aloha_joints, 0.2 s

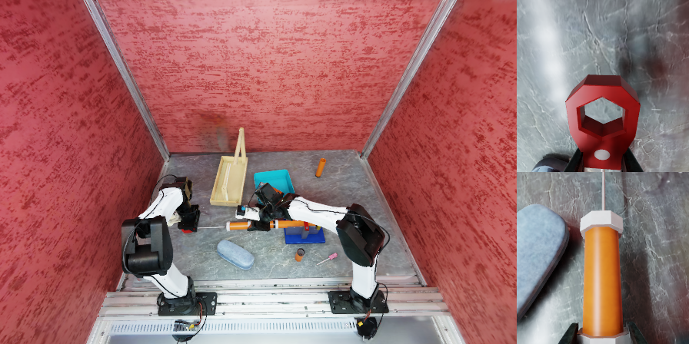R joints 46 111 79 -27 -27 -38, 269 85 83, -1 63 -78, 100 2 1, 36. L joints 6 95 65 -65 4 -85, 270 317 66, -8 -8 -99, 100 0 -8, 26. Camera -116 51 888, 64 0 -77, -1 -100 0
[0.099, 1.664, 1.142, -1.126, 0.076, -1.488, 0.28, 0.805, 1.946, 1.373, -0.476, -0.464, -0.655, 0.38]

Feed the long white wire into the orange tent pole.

[0.072, 1.632, 1.128, -1.125, 0.094, -1.524, 0.00, 0.805, 1.946, 1.373, -0.476, -0.464, -0.655, 0.00]
